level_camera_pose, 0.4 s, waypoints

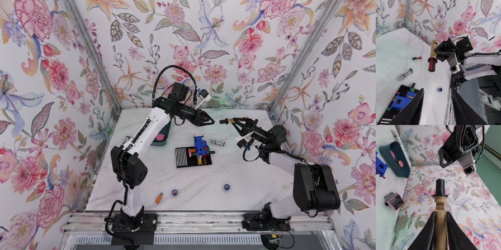R 232 586 502, -85 -13 52, 13 -99 -4, 22. L 100 544 472, 89 45 1, 28 -54 -80, 51. Camera 882, 1 77 63, 100 -1 0
R558647375415487552513401496022 L525636368589545501528446420051

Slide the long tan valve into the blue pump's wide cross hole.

R554643373413483546510402484000 L525636368589545501528447420052
